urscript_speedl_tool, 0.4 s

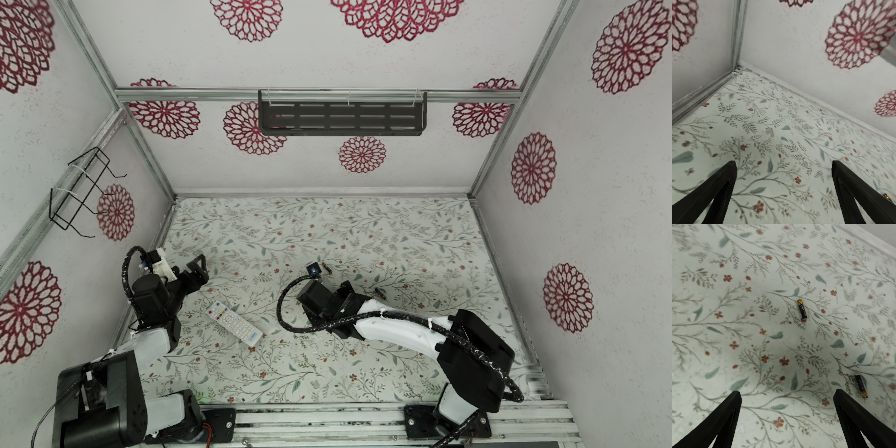R -12 814 389, -13 76 63, 89 -19 41, 87. L -400 774 467, -3 30 95, 89 -42 16, 86. Camera 915, 1 78 62, 100 -1 0

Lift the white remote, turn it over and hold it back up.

speedl(in_tool([0.031, -0.114, 0.000, 0.22, -0.12, -0.20]), a=5) # right
rq_move(25) # right
speedl(in_tool([0.010, 0.018, -0.012, -0.18, -0.07, -0.17]), a=5) # left
rq_move(26) # left
